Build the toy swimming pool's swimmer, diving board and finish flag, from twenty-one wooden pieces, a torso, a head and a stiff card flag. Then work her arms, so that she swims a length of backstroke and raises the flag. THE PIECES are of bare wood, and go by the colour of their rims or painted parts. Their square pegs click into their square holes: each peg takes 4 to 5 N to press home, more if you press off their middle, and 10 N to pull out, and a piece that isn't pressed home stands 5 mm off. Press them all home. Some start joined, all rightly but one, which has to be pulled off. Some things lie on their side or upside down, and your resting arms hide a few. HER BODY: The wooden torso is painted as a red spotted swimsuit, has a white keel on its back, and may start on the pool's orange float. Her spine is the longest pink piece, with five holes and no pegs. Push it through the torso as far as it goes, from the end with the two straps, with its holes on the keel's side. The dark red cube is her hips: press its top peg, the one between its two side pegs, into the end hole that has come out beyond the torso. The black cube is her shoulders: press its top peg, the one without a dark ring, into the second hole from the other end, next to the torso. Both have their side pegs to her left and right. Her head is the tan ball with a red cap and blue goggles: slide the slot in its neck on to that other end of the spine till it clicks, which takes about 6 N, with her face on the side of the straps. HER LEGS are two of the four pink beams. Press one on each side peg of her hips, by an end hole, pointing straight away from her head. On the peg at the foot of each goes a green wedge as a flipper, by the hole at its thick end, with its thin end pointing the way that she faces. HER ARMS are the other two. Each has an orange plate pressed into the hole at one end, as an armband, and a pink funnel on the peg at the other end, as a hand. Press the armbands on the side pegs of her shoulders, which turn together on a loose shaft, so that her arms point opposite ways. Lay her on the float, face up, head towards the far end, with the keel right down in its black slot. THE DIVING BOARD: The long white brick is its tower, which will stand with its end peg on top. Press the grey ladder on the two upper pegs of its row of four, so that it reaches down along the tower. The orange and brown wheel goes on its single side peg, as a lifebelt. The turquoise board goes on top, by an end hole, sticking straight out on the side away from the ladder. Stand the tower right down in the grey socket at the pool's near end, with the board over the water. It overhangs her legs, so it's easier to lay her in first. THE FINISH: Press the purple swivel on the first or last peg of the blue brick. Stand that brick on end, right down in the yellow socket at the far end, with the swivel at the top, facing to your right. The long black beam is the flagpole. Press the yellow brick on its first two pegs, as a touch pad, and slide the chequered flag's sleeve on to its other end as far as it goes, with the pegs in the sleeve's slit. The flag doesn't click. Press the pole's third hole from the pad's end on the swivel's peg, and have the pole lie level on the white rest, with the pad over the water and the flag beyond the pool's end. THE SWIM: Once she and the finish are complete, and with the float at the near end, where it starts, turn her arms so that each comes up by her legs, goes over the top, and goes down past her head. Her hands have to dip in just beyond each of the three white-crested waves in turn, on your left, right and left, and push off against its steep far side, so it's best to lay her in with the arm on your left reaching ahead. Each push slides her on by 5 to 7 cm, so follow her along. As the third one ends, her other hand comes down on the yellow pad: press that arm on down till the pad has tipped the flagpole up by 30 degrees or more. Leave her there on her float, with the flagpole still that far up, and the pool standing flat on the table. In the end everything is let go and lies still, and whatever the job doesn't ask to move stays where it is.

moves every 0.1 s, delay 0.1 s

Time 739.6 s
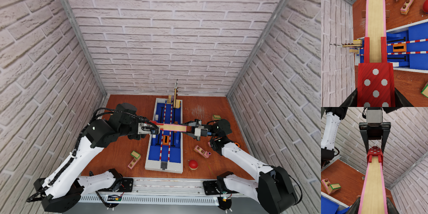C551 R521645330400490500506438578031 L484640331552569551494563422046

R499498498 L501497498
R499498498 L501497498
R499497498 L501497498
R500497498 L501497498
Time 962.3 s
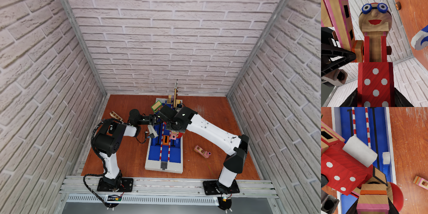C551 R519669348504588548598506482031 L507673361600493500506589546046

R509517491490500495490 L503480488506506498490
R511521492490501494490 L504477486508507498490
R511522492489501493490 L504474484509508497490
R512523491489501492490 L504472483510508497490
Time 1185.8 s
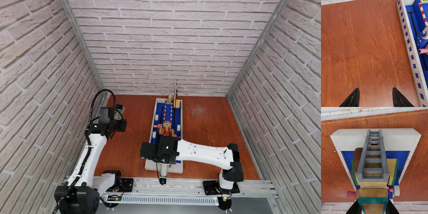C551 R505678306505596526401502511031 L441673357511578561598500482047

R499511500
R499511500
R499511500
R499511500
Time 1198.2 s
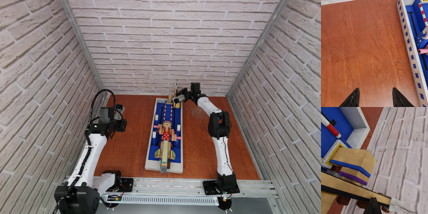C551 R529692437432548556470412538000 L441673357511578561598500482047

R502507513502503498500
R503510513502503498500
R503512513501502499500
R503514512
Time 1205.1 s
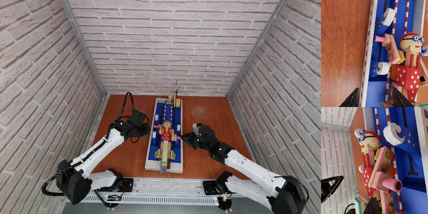C551 R527685335435553554548584475000 L477680347528587541595468505047

R502515493487522517500 L503498503
R501512496490519514500 L502498503
R501508500493516511500 L502498502
R501506501496514510500 L502498502
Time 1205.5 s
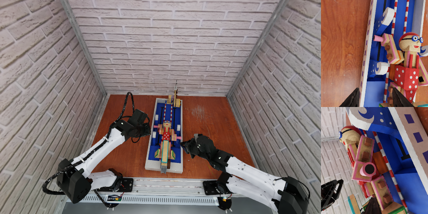C551 R527692330436553556532584456000 L478680347528587541594467506047

R502505502498512508500 L502499502499498500500
R502504503499510506500 L502499502
R502502505500509505500 L502499502499498500460
R502500505500508504500 L502498502500498500460
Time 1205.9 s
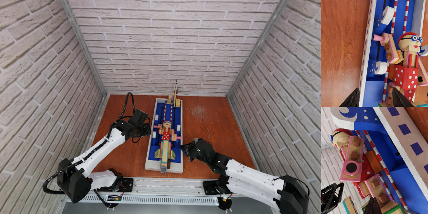C551 R527695328437552557523584450000 L479680346528587540594467507027

R502500505501507503500 L502498503500498501473
R502501504501506503500 L502498503500498501495
R502500505502505502500 L501498503
R502499505502504501500 L500498503
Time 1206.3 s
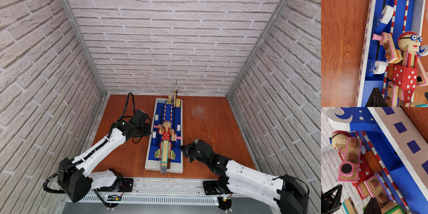C551 R527696327437551558520583448000 L480680346528587540594467507000

R501497506502504501500 L500498503
R501496506503504500500 L500498503
R501497506503504500500 L500498503
R501497506503504500500 L500498503
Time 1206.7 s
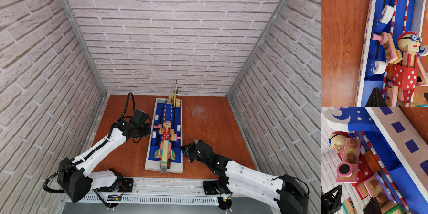C551 R527696327437551558519583448000 L480680346528587540594467508000

R502497507503504500500 L500498503
R502497507503504500500 L499498503
R502497506503503500500 L499499502
R502498506502503500500 L499499502
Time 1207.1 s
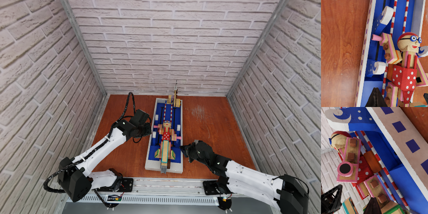C551 R527696328437550559518584448000 L480680347527587540594467508000

R502498506502503499500 L499499502
R502498506502503499500 L499499502
R502498506502503499500 L499499502
R502498506502503499500
R502498506502503499500
R502498506502503499500
R501498505502503500500
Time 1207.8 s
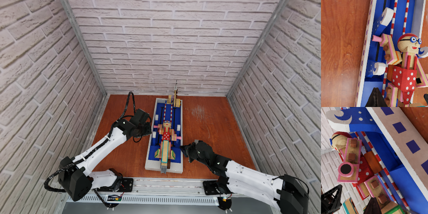C551 R528696328437550560518584448000 L480680347527587541594467508000

R501498504
R500497503
R499498502
R499498501
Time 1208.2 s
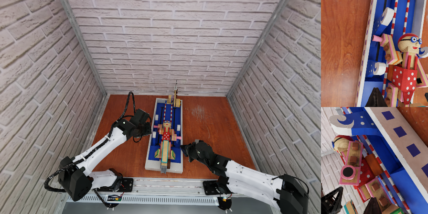C551 R528695329439550561518584449000 L480680347527587541594468508000

R499498501
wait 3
R492505508
R484512514
R477516520
R473515523
R479492523505499505500
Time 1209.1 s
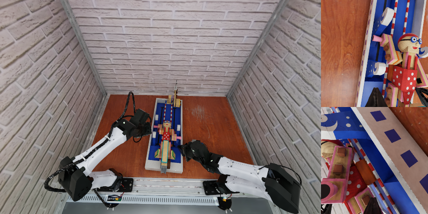C551 R524706332442557559523580445000 L480680347527587541594468508000

R484472522507499508500
R489460518505497506500
R493462512501494502500
R496467509497492498500
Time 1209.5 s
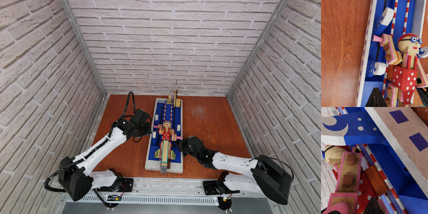C551 R521697340440550563516584449000 L480680347527587541594468508000

R499477506494491495500
R501487505492491493500
R502493504491490492500
R502496507490490491500
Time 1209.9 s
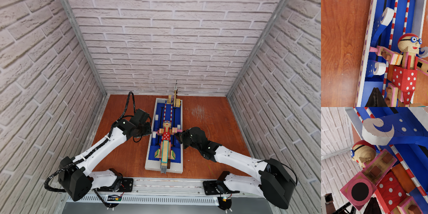C551 R521686346438551560519583448000 L480680347527587541594468508000

R502499509490490491500
R501502510490489492500
R501504509490489493500
R502505516490489493500
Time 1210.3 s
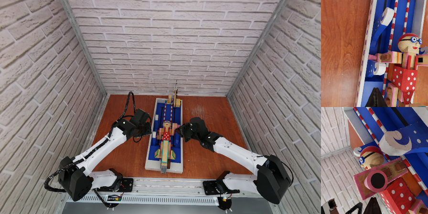C551 R522684353439559553526578444000 L480680347527587541594468508000

R502505524491490494500
R502507529492490494500
R502508529492490494500
R501511527492489495500
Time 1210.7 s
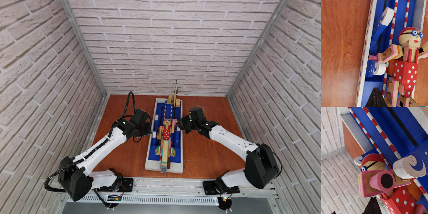C551 R523684365440565546533573440000 L480680347527587541594468508000

R501513527492489495500
R502516523491490495500
R502517519491490495500
R501519514491490496500
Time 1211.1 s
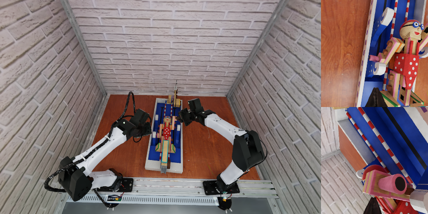C551 R524687377441570539540568438000 L480680347527587541594468508000

R501520511491490496500
R501523507490491496500
R501524504490491496500
R501526501490492496500
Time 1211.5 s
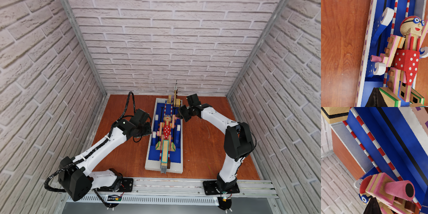C551 R524692383442575532546563438000 L480680347527587541594468508000

R501526499490492496500
R501528495489492496500
R501527493489492496500
R501526490489492497500
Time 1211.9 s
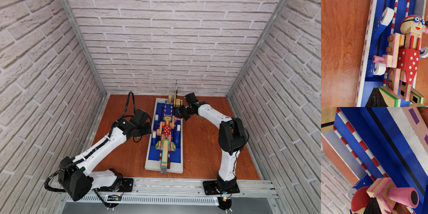C551 R524699386444579525552557437000 L480680347527587541594468508000

R501524488489492497500
R501524486489492497500
R500523485489492497500
R500521484489493497500
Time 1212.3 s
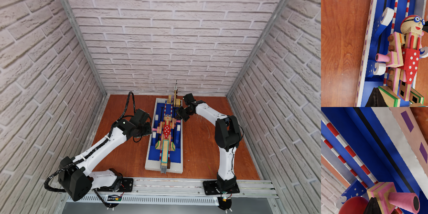C551 R524705385446582517558551436000 L480680347527587541594468508000

R500519484489493497500
R500514485490494498500
R500510487492495499500
R505498489493497500500
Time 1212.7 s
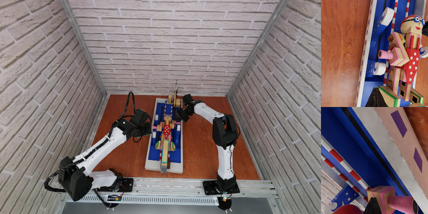C551 R525708384448585512562547436000 L480680347527587541594468508000

R510487491494497500500
R515475493494497500500
R521465494494498501500
R516474491494498501500
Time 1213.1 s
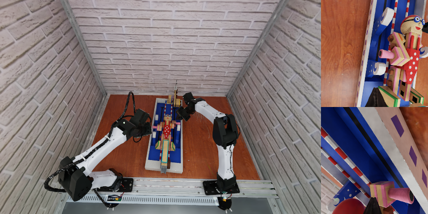C551 R528702386449585512562546437000 L480680347527587541594468508000

R510485486493497501500
R502494482493497501500
R499494484494497502500
R497493487496497502500
